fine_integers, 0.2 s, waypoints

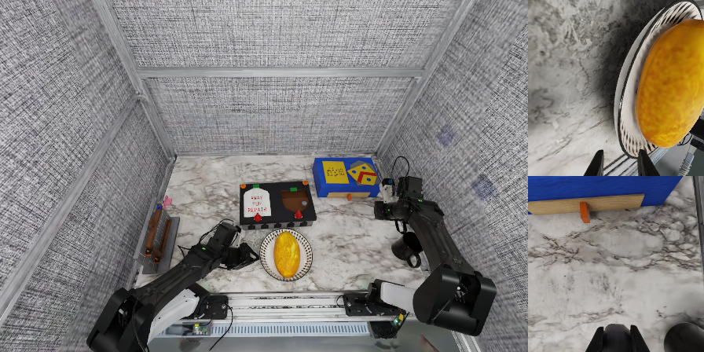R 285 -369 157, 48 -5 -88, -8 -100 2, 21. L 142 114 68, 13 -68 -72, 12 -71 69, 27. Camera -133 81 889, 63 -1 -77, -1 -100 0
28492,-36868,15669,30066,-1218,7690,2100,14247,11412,6793,23675,2016,944,2661

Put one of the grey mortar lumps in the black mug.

25933,-39713,15595,29864,-2119,8045,0,14235,11402,6805,23684,2015,940,2764
